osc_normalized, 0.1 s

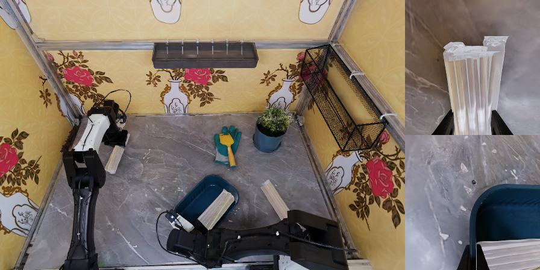R 142 11 57, 56 35 -75, 69 -70 18, 5. L 539 324 26, 13 5 -99, -8 -100 -6, 40. Camera -114 -39 882, 64 -2 -77, -3 -100 0

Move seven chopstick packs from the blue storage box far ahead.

[0.004, 0.010, 0.009, 0.029, -0.021, 0.002, 1.00, -0.013, 0.007, -0.030, 0.007, 0.022, 0.010, 0.20]
